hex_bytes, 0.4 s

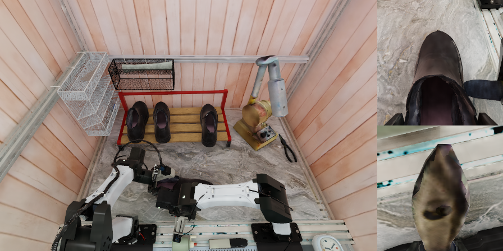R -21 810 196, -10 99 10, -98 -12 18, 33. L -71 752 297, 84 54 0, 0 0 -100, 68. Camera 871, 1 77 64, 100 -1 0

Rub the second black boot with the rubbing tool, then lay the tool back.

77A5BB7E79228728FDFFF800800800800800800B2F
